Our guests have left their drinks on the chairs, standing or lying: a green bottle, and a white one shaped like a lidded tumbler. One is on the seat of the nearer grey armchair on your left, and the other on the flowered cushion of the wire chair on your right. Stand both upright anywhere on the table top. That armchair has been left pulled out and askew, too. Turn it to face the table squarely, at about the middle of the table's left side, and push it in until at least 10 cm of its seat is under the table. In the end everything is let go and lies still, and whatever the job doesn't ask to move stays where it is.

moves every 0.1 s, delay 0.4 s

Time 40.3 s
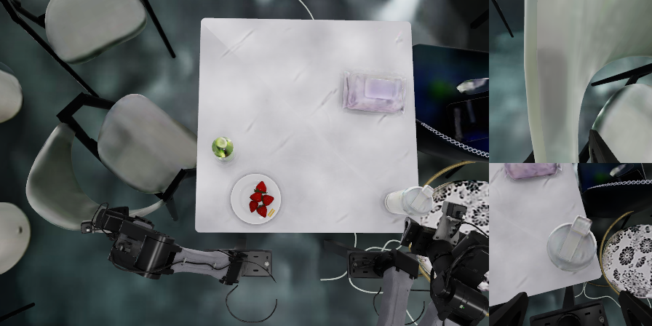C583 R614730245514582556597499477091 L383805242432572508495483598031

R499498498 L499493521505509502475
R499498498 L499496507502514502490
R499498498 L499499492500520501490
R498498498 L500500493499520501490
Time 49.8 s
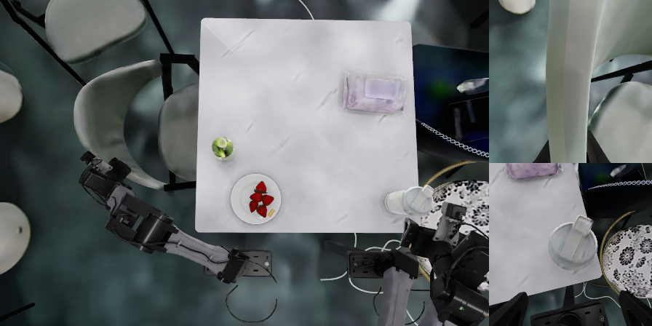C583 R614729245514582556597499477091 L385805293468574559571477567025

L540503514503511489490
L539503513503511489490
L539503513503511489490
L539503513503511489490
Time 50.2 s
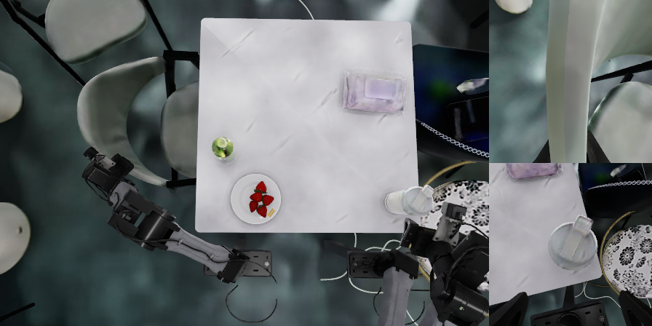C583 R614729245514582556597499477091 L387805296469574559571477566025

L539503513503511489490
L530505505503513490490
L523507496503515491490
L517508491503517492490
L513509486503518493490
L509509483503518494490
L510510484502517495490
L509510483502518496490
L507510481502518496490
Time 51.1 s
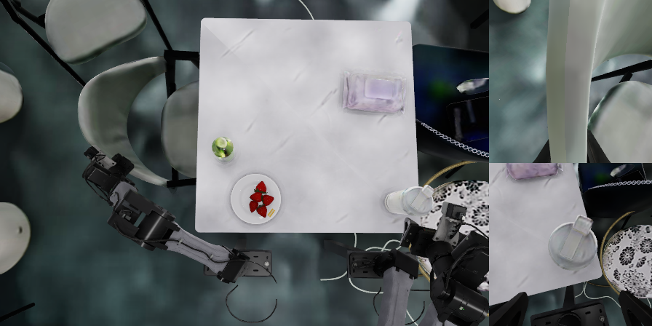C583 R614729245514582556597499477091 L387805296470574560572476565025

L506510479502519497490
L506511477502518498490
L506512475502518498490
L505512474502518498490
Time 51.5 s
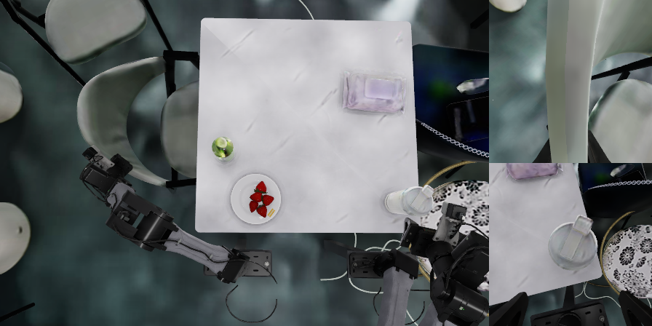C583 R614729245514582556597499477091 L386805296472574561573475564025

L503513473502518499490
L504512474501517499490
L506513474501515499490
L506513475501514499490
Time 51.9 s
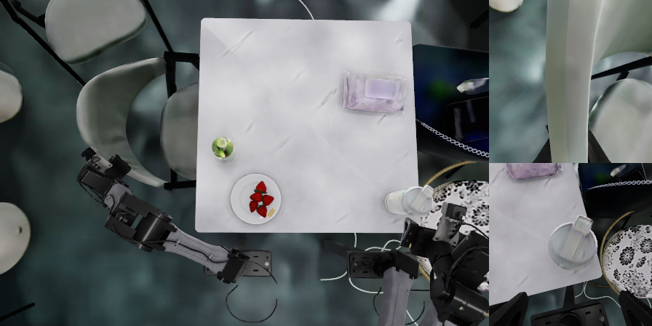C583 R614729245514582556597499477091 L385806296475574563575474561025

L507513476501514499490
L506513476501513499490
L506513476501513499490
L506512476501513499490
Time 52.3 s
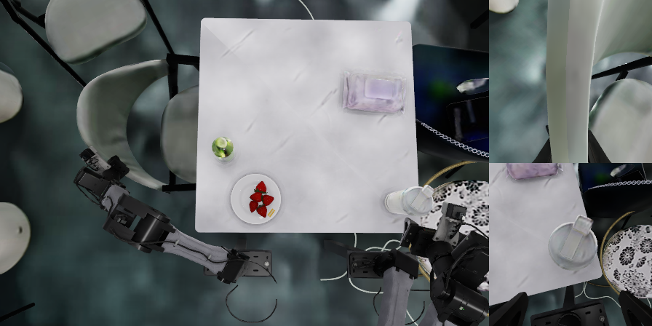C583 R614729245514582556597499477091 L385805295477574564577474558025

L506512475501513499490
L501510476498506501490
L497508476496500503490
L492507476493493505490
L487505475491487507490
L481503474488481509540
L476501473485476510540
L477500473487478508540
L475494474491483507511
L475492473494486507505
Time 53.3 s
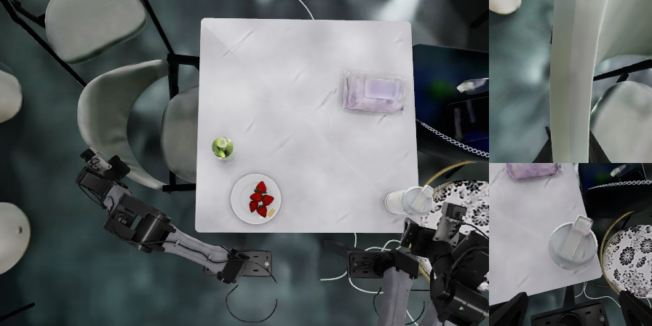C583 R614729245514582556597499477091 L385806295474573563575475561029

L476491473494488506500
L479472471496491505500
L482452469497493504500
L484435466498494502500
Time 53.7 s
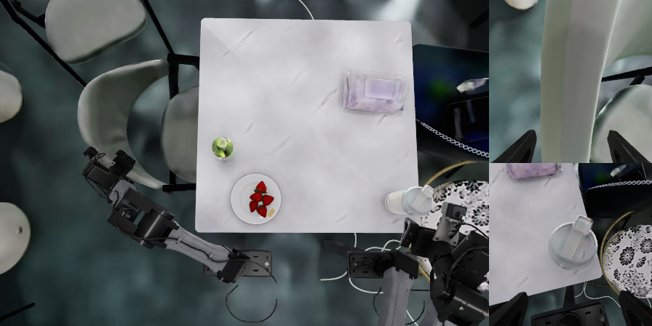C583 R614729245514582556597499477091 L385808295467577555570481569073

L485428466498495501500
L489433462498496499500
L493442460497497496500
L494463464496497496500
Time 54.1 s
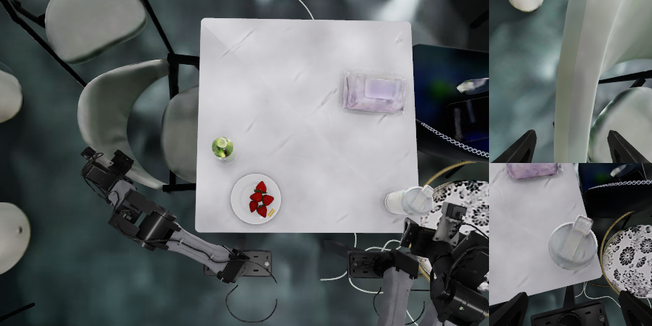C583 R614729245514582556597499477091 L384805294464577553568483571073

L492477470496497498500
L491489474495497500500
L489493475495496500500
L486491476496496502500
